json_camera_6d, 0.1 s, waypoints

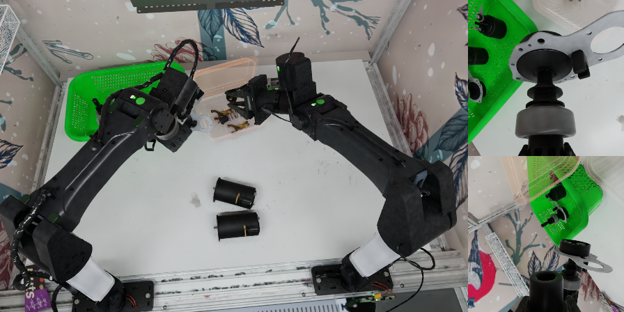R -7 -142 736, -82 -16 55, 18 84 52, 27. L -161 -62 743, -13 3 99, 76 64 8, 26. Camera 847, -1 -45 -89
{"right": {"position": [-0.007, -0.142, 0.736], "rotation": [0.540, -0.525, 0.658, 0.184, 0.836, 0.516], "gripper": 0.027}, "left": {"position": [-0.161, -0.062, 0.743], "rotation": [0.637, -0.764, 0.102, 0.760, 0.644, 0.082], "gripper": 0.026}}

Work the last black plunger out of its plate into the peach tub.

{"right": {"position": [0.000, -0.169, 0.836], "rotation": [0.727, -0.462, 0.508, 0.365, 0.887, 0.284], "gripper": 0.000}, "left": {"position": [-0.186, -0.049, 0.746], "rotation": [0.830, -0.492, 0.263, 0.517, 0.855, -0.031], "gripper": 0.000}}
